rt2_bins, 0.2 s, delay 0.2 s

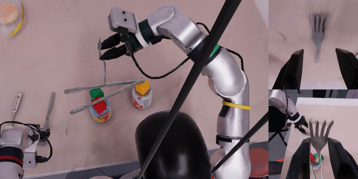R 320 81 344, 3 88 -47, 100 -2 2, 24. L 276 312 52, 43 -12 -89, 24 97 -1, 46. Camera -105 94 906, 48 -10 -87, -20 -98 0

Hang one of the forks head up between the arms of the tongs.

0 129 127 109 128 128 134 255 128 128 128 128 128 128 116
